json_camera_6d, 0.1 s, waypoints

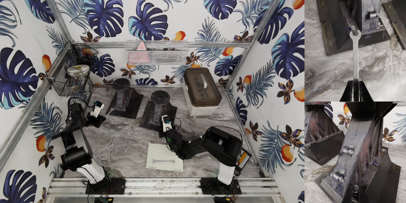R 60 128 906, -33 -60 73, 94 -26 21, 10. L -313 109 933, 41 1 91, 87 29 -40, 8. Camera 893, 1 -63 -78
{"right": {"position": [0.060, 0.128, 0.906], "rotation": [-0.062, -0.758, -0.649, 0.943, -0.257, 0.209], "gripper": 0.010}, "left": {"position": [-0.313, 0.109, 0.933], "rotation": [0.263, -0.958, -0.114, 0.872, 0.287, -0.397], "gripper": 0.008}}

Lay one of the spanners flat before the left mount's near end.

{"right": {"position": [0.057, 0.132, 0.910], "rotation": [-0.075, -0.759, -0.647, 0.938, -0.275, 0.213], "gripper": 0.000}, "left": {"position": [-0.313, 0.109, 0.933], "rotation": [0.270, -0.955, -0.126, 0.870, 0.298, -0.393], "gripper": 0.000}}
